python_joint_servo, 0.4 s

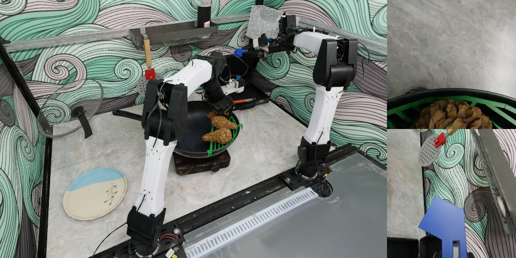R joints -19 103 96 -34 -67 -95, 461 -305 320, 59 77 -25, 56 -16 82, 17. L joints -50 121 118 -63 15 33, 286 -106 175, 3 -47 -88, -100 -6 0, 56. Camera -291 292 665, 70 -32 -64, -42 -91 -1
right.servo_j([-0.333, 1.797, 1.677, -0.600, -1.166, -1.664])
right.gripper.move(0.017)
left.servo_j([-0.873, 2.117, 2.052, -1.108, 0.268, 0.584])
left.gripper.move(0.056)

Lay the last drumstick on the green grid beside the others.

right.gripper.move(0.000)
left.servo_j([-0.867, 2.121, 2.066, -1.113, 0.254, 0.578])
left.gripper.move(0.053)
